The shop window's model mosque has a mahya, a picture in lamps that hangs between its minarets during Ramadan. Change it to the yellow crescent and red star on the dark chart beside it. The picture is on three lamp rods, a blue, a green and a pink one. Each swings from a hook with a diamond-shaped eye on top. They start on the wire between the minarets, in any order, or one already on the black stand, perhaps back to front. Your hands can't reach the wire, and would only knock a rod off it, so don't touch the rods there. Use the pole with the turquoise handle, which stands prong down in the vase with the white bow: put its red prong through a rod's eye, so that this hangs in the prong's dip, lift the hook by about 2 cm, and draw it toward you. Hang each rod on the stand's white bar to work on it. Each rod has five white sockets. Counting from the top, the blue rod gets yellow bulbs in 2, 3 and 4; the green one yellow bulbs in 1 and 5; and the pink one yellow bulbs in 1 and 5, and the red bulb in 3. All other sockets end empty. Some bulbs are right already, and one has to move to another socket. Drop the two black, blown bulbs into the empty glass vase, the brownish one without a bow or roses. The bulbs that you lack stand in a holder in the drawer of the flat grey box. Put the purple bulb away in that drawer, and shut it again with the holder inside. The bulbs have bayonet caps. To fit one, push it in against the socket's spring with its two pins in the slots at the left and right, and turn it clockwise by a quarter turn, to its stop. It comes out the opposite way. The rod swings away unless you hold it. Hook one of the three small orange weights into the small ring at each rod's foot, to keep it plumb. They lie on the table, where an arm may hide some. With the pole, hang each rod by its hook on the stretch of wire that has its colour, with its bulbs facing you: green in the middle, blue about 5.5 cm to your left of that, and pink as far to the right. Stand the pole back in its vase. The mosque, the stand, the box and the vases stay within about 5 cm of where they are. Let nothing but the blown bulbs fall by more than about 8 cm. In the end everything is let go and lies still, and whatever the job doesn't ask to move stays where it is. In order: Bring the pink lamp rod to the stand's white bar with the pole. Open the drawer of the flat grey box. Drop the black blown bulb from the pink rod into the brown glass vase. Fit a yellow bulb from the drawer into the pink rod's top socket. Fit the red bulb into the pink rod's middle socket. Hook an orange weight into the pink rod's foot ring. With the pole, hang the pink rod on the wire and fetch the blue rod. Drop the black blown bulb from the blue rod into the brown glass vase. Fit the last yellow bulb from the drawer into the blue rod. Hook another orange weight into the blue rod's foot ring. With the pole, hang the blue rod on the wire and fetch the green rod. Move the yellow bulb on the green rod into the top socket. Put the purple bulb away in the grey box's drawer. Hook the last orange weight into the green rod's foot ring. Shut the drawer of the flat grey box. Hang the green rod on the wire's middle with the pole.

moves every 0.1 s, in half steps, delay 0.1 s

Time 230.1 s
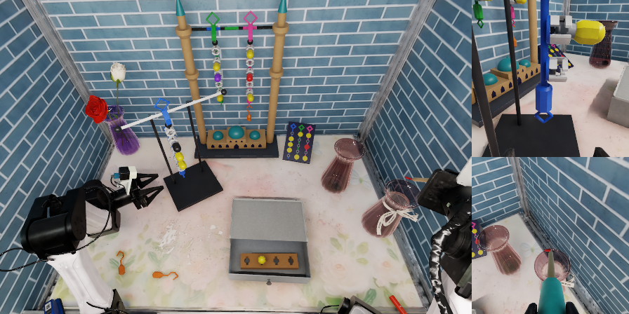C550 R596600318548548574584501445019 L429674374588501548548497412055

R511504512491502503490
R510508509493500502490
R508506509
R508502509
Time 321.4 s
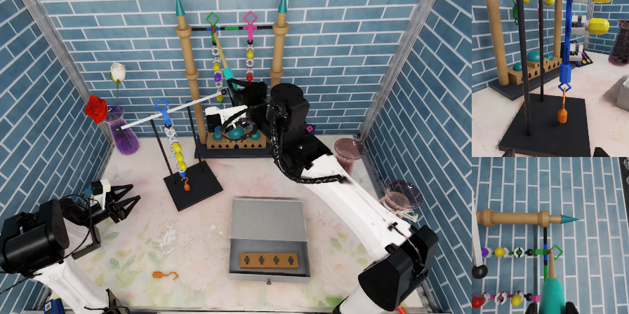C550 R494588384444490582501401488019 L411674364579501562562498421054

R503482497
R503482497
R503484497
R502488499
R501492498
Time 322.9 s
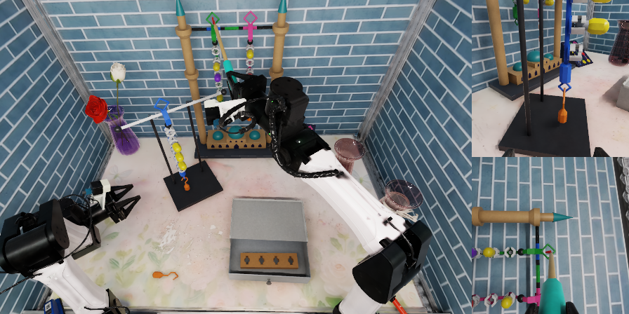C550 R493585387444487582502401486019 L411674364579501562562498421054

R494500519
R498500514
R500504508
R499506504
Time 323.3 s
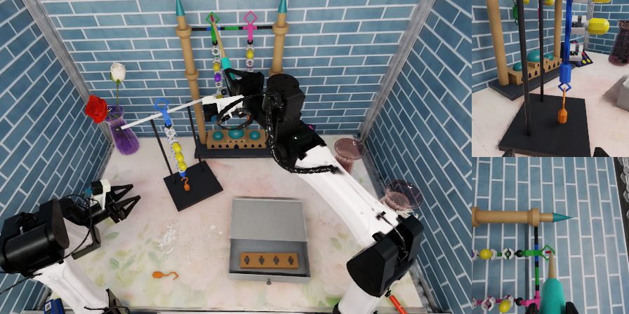C550 R492584390445486582503401485019 L411674364579501562562498421054

R499506502
R499506502
R499506502
R499506502
R498508501
R499506502
R499506502
R499506502
R498504501
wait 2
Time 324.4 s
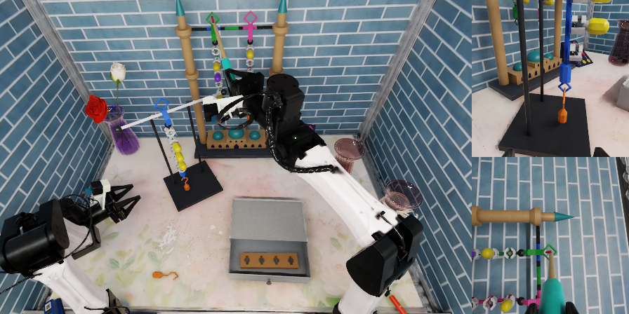C550 R492585390445487582502401486019 L411674364579501562562498421054

hold
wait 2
R501490498502500501490
R501484498503500503490
R501480498505500504490
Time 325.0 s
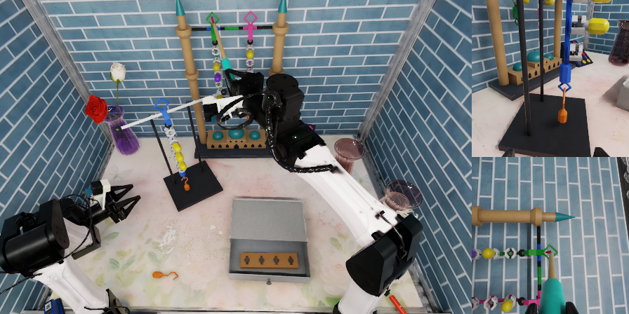C550 R492585390445487582502401486019 L411674364579501562562498421054

R499480498505500504490
R498480499505500504490
R498476499505500504490
R498474499505500504490
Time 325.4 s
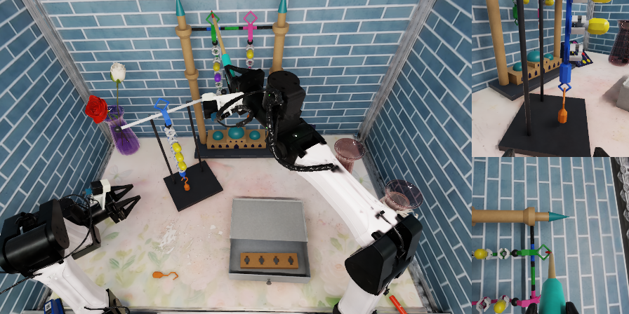C550 R492582390445485582503401484019 L411674364579501562562498421054

R499474498507500504490
R500472494507500504490
R500470492509500505490
R502470492509500505490
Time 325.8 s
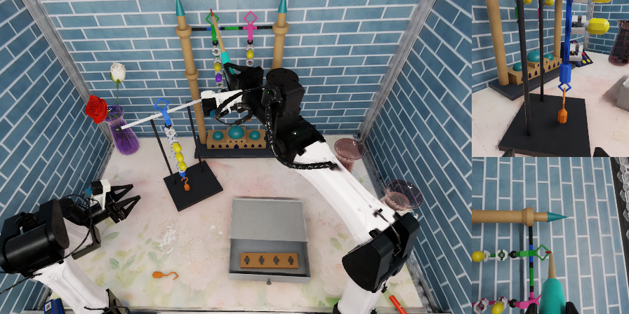C550 R492581391445485582503401484019 L411674364579501562562498421054

R502472492509500505490
R503472490509500505490
R503472490509500505490
R503472490509500505490
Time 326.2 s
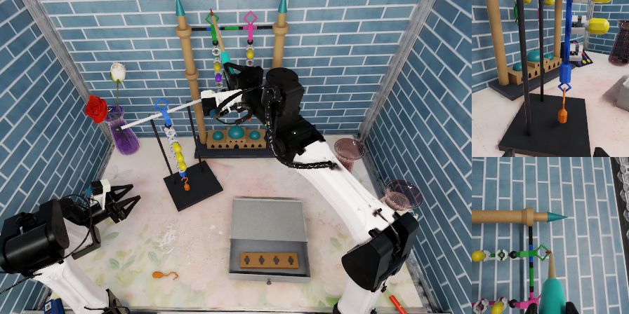C550 R492581391445485582503401484019 L411674364579501562562498421054

R504472493509500505490
R504472493509500505490
R504474493507500504490
R502478492507500504490
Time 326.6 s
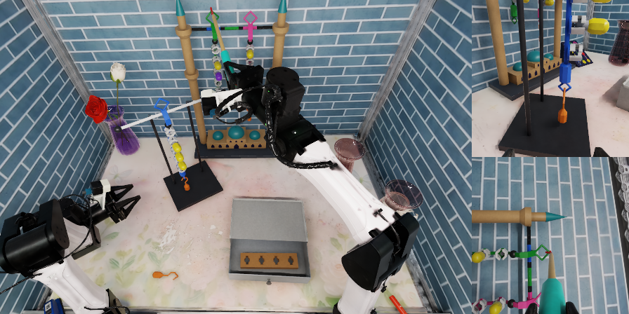C550 R492580391445484582504401483019 L411674364579501562562498421054

R504484495505500504490
R503488497
R502494499
R501496498
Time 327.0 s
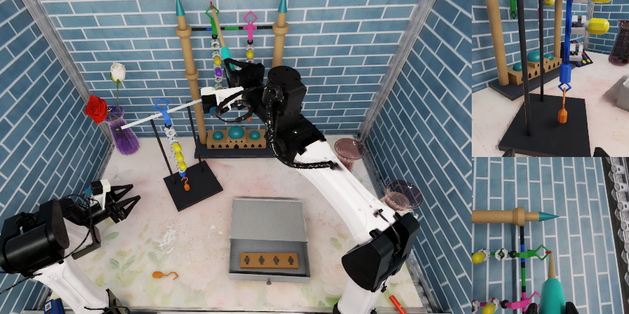C550 R492578390445481582505402481019 L411674364579501562562498421054

hold
hold
hold
hold
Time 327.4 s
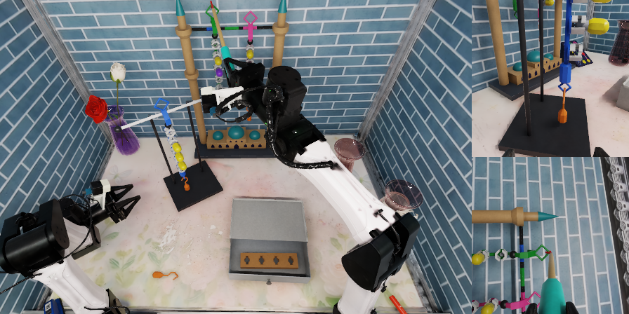C550 R492578390445481582505402481019 L411674364579501562562498421054

hold
hold
R501502498
R501504496
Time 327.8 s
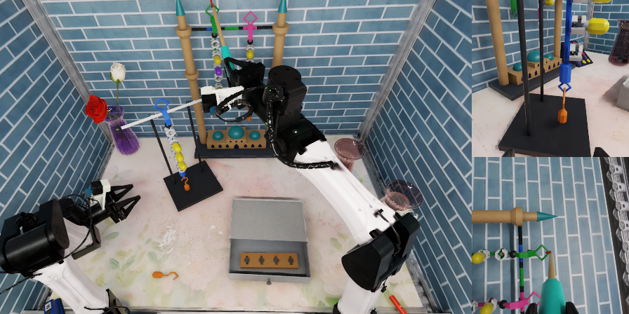C550 R492578390446481582505402480019 L411674364579501562562498421054

R502504492
R505504489496500499490
R508504481
R512502474
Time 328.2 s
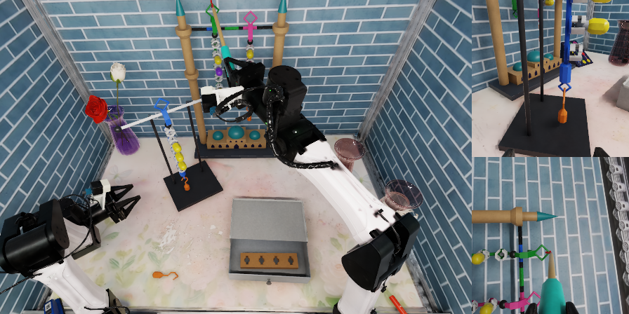C550 R492578390446481582505402480019 L411674364579501562562498421054

R515502465495500496490
R516500455493500496490
R518496447493498496490
R517500443491498495490
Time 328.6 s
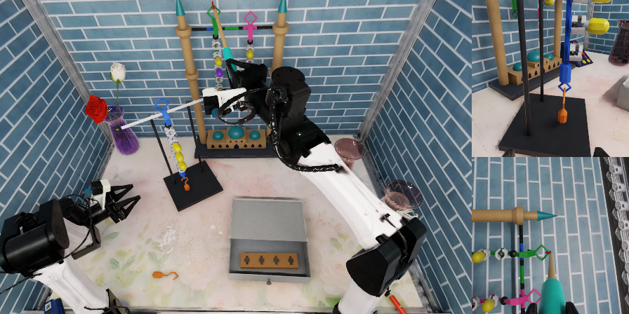C550 R494577387445482582505402481019 L411674364579501562562498421055

R518504441491498495490
R517508438489496495490
R519514437489496495490
R524516436489494495490
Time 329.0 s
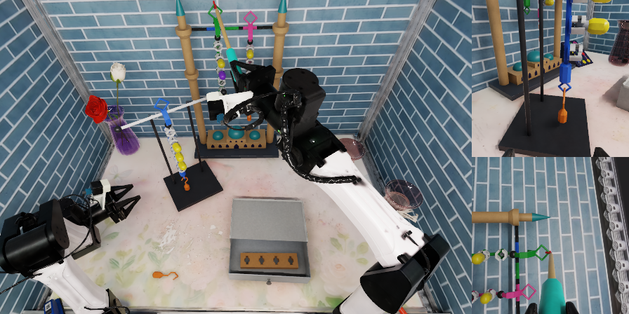C550 R497574379444482581505402482019 L411674364579501562562498421055

R531520432487492494490
R535520427487490494490
R540522422487486494490
R543526419487484494490
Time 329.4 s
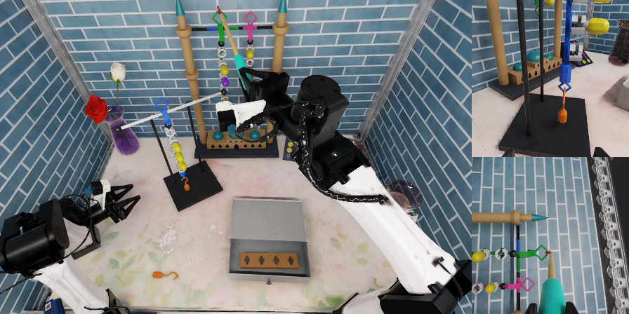C550 R502572368442484580505401484019 L411674364579501562562498421055

R531530447489488495490
R530534449489486495490
R531542447487484494490
R529548454485486493490
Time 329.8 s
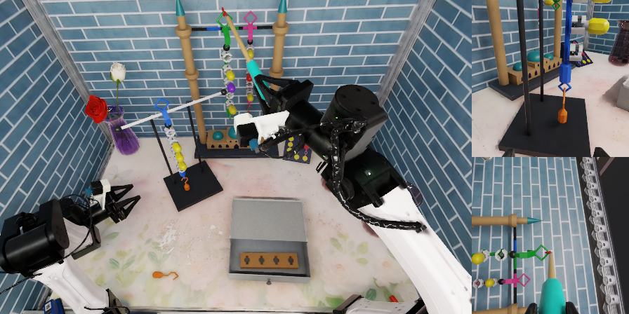C550 R509570357437484576506402484019 L411674364579501562562498421055

R536540444485486493490
R541532439489484497490
R542536444487486496490
R544540444487488496490
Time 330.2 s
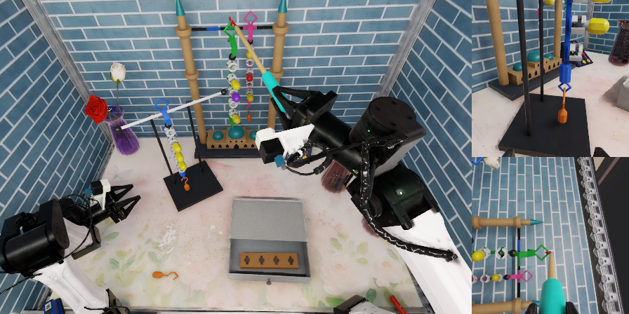C550 R517571348434485573506401485019 L411674364579501562562498421055

R542542444487488496490
R536546459485490495490
R534550458485492495490
R530550457482494497490
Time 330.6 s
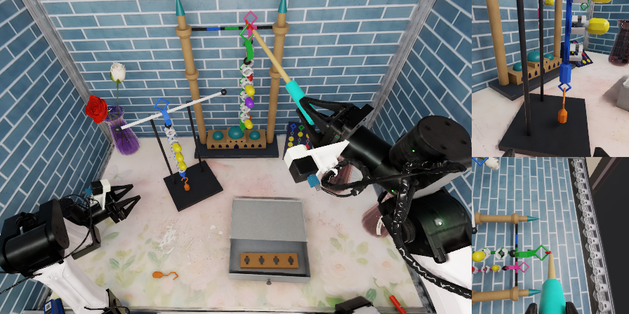C550 R527569339433483572507402483019 L411674364579501562562498421055

R531558461480500496490
R525558466480504498490
R515560477482512499490
R509562490482518499490
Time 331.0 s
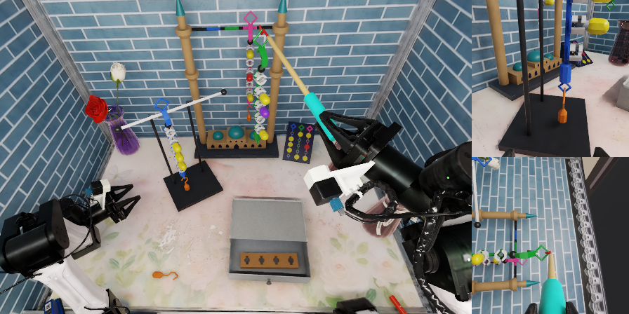C550 R533570329434482573506402481019 L411674364579501562562498421055

R494560500482520499490
R481556500484522499490
R463556499486516498490
R455560503485514495490
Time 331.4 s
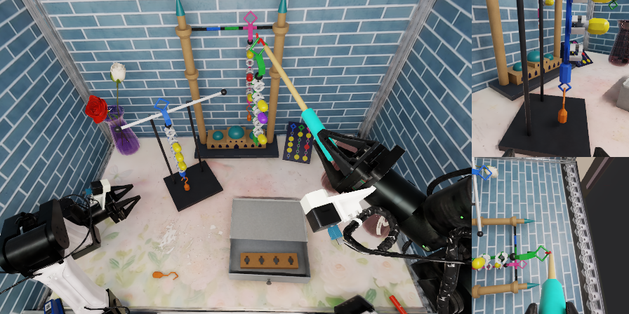C550 R528571320433480572510402482019 L411674364579501562562498421055

R464556514485518493490
R462550509490516493490
R451546502492512493490
R450542499494508494490
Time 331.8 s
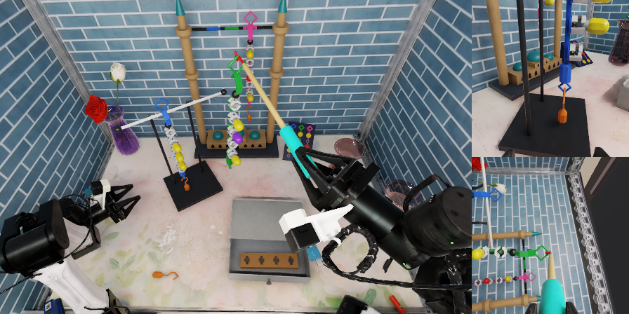C550 R520575315431483570511402486019 L411674364579501562562498421055

R441540495494506494490
R437538493495506494490
R440536492495504494490
R433540486498502493490
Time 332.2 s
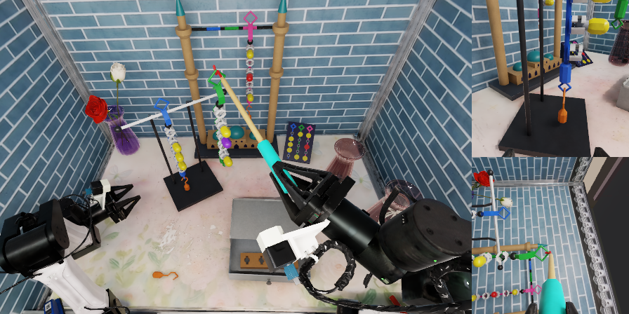C550 R510578310428484567511401489019 L411674364579501562562498421055

R431542481498500493490
R436542478498498493490
R428544476499496491490
R424548475497496489490
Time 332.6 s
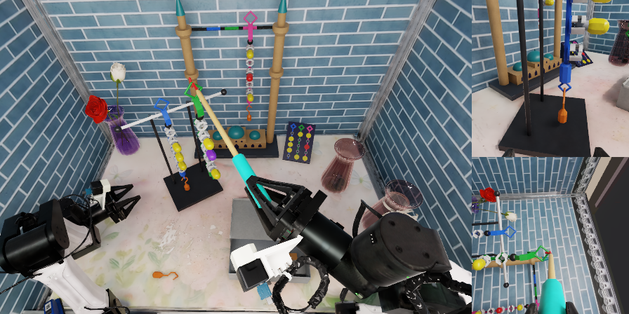C550 R500581306426485565512401491019 L411674364579501562562498421055

R436544478499496489490
R435544480499496489490
R434546482499496489490
R428548482500496487490
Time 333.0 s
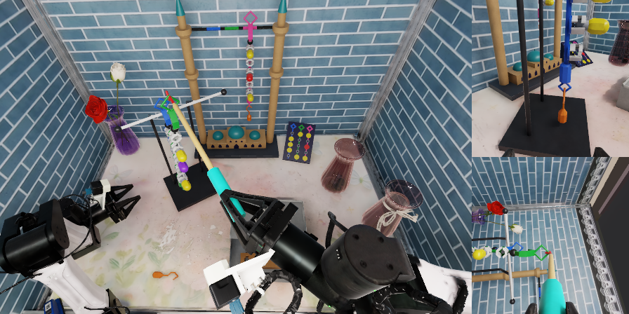C550 R491583302423487563511401492019 L411674364579501562562498421055

R425552486500494485490
R433548494502494488490
R439540500501494490490
R449532510500494492490
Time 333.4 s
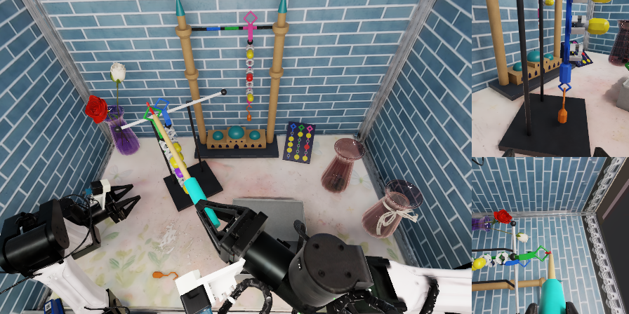C550 R481587300422489561508401493019 L411674364579501562562498421055

R452530515501494490490
R461524524500496492490
R467516526499496496490
R478510518
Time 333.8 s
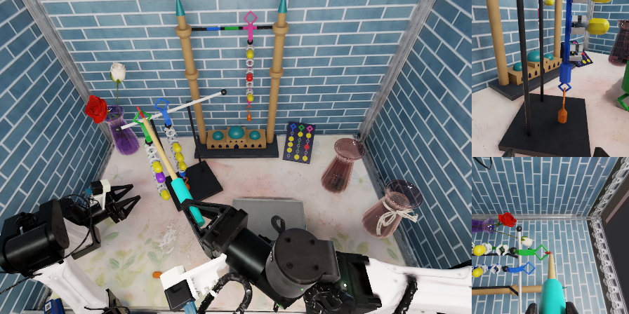C550 R475590303421492561504400492019 L411674364579501562562498421055

R481506515
R481506513
R481506513
R481510513
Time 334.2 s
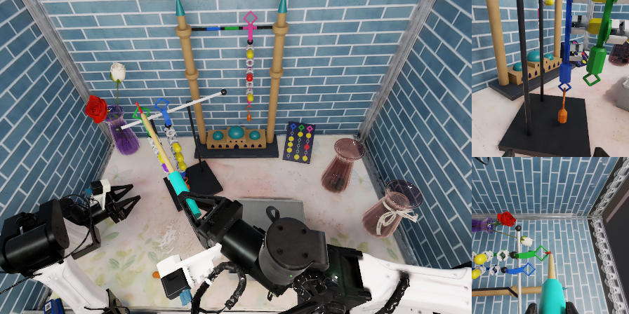C550 R474590307421491561505400492019 L411674364579501562562498421055

R480512511499496496490
R483512509
R483512509
R484512510
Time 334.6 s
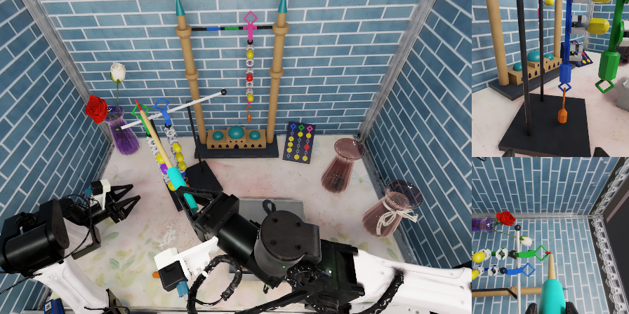C550 R473590309421492561505400492019 L411674364579501562562498421055

R487512509499498498490
R488510507
R491510503
R491508503
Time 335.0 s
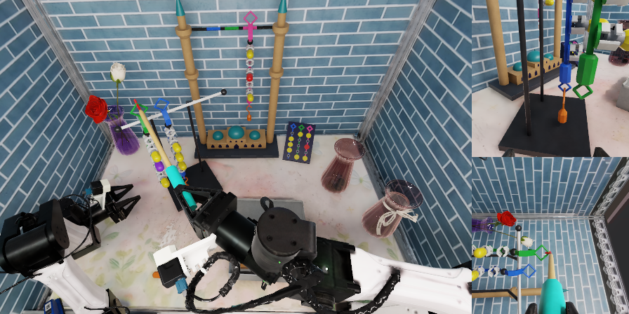C550 R472591310421492561504400492019 L411674364579501562562498421055

R491508501
R491508501
R491508501
R494506500
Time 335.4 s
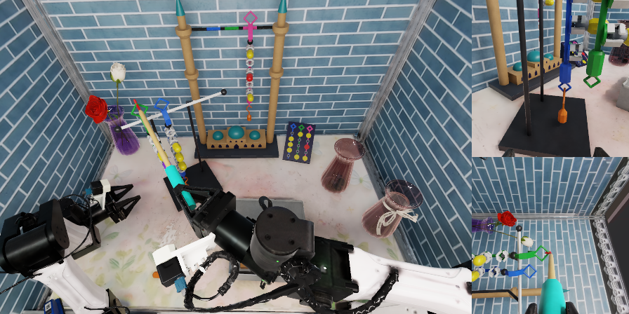C550 R471591310421492561504400493019 L411674364579501562562498421055

R496504499
hold
hold
hold
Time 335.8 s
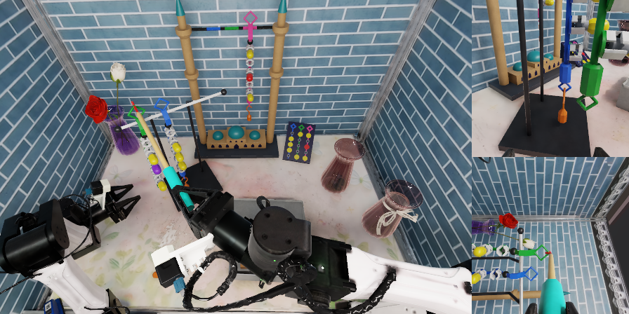C550 R471592310420493560504400493019 L411674364579501562562498421055

hold
hold
hold
hold
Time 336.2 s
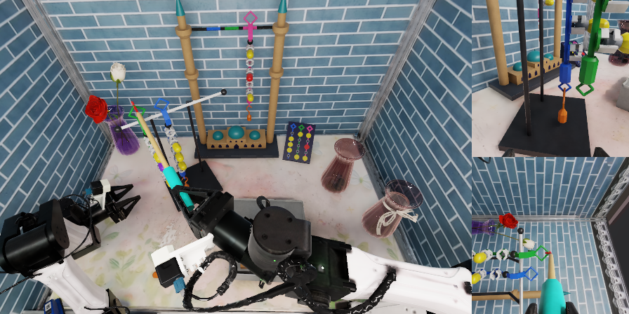C550 R471592310420493560504400493019 L411674364579501562562498421055

hold
hold
hold
hold
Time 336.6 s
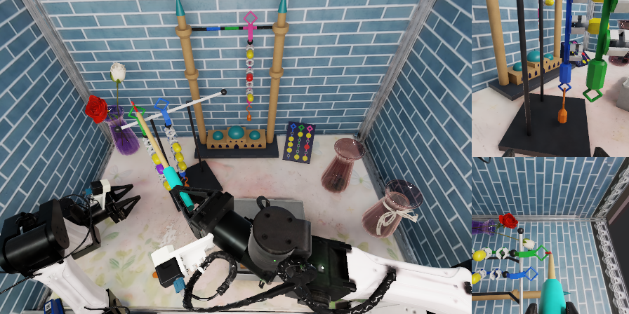C550 R471592310420493560504400493019 L411674364579501562562498421055

hold
hold
hold
R495502503501502498490
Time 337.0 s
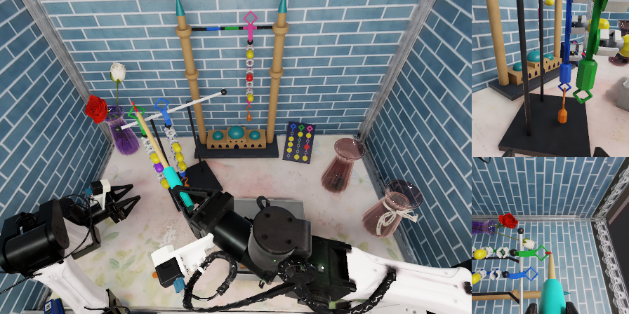C550 R471592310420493560504400493019 L411674364579501562562498421055

R492502506
R486502510
R484500512501504498490
R485496514
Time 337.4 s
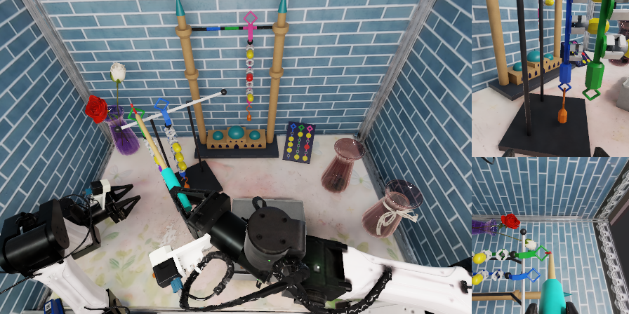C550 R469593311420494560502400493019 L411674364579501562562498421055

R487492517500504500490
R490490520
R488490519500506500490
R488492519
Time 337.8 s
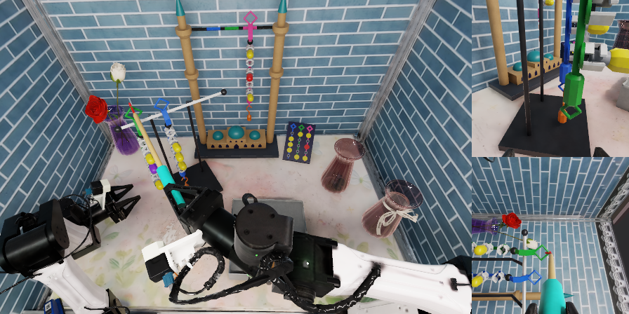C550 R466593313421495561501400493019 L411674364579501562562498421055

R486496519
R487496521501506498490
R486496519
R485494516
